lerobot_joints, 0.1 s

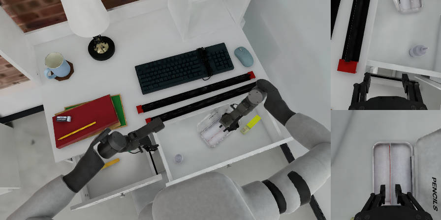R joints 17 63 -42 -83 -1 -19 72, 276 -313 -98, -17 47 -87, 93 36 1, 19. L joints -52 50 74 -120 -41 55 -26, 313 25 34, 8 -51 -86, -99 -16 0, 59. Camera 105 44 1028, 30 -11 -95, -34 -94 0
{"right_j1.pos": 17.3, "right_j2.pos": 62.9, "right_j3.pos": -42.1, "right_j4.pos": -83.2, "right_j5.pos": -0.8, "right_j6.pos": -19.4, "right_j7.pos": 71.8, "right_grip.pos": 27, "left_j1.pos": -51.6, "left_j2.pos": 50.1, "left_j3.pos": 73.6, "left_j4.pos": -119.6, "left_j5.pos": -40.7, "left_j6.pos": 55.1, "left_j7.pos": -26.4, "left_grip.pos": 82}

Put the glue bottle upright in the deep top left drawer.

{"right_j1.pos": 17.3, "right_j2.pos": 62.9, "right_j3.pos": -42.1, "right_j4.pos": -83.2, "right_j5.pos": -0.8, "right_j6.pos": -19.4, "right_j7.pos": 71.8, "right_grip.pos": 25, "left_j1.pos": -51.9, "left_j2.pos": 48.2, "left_j3.pos": 78.3, "left_j4.pos": -121.9, "left_j5.pos": -41.1, "left_j6.pos": 55.1, "left_j7.pos": -22.5, "left_grip.pos": 83}
